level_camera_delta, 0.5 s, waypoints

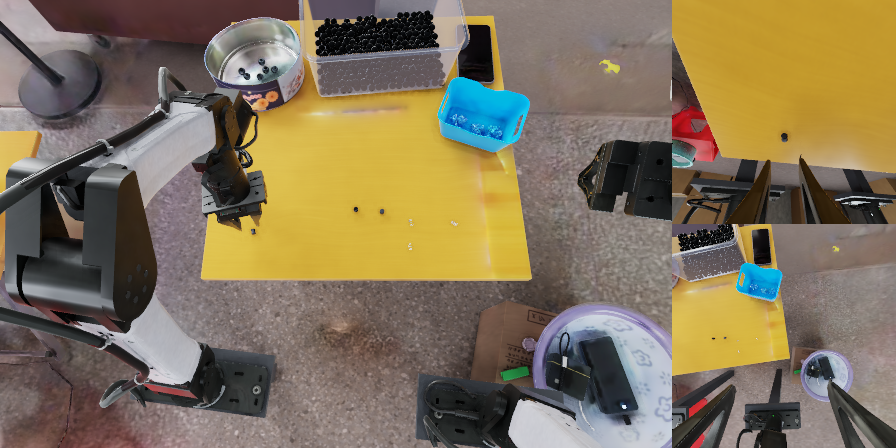R 297 395 178, 6 89 45, 99 1 -15, 92. L -183 666 239, 6 97 -24, 97 0 22, 26. Camera 713, -4 94 33, 100 4 0

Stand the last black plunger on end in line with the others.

R500500500500500500501 L499533501479498496501
